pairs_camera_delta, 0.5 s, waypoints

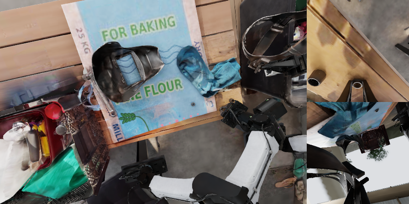R 364 -120 468, -96 15 24, 11 98 -17, 10. L 323 35 663, -8 -20 98, -53 84 13, 19. Camera 623, 10 18 -98

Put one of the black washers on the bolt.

R: position x=+0 y=+0 z=+0 rotation rx=+0.1 ry=-0.1 rz=+0.0 grip=-10 | L: position x=+5 y=+6 z=-45 rotation rx=+0.6 ry=+0.5 rz=+0.1 grip=-3
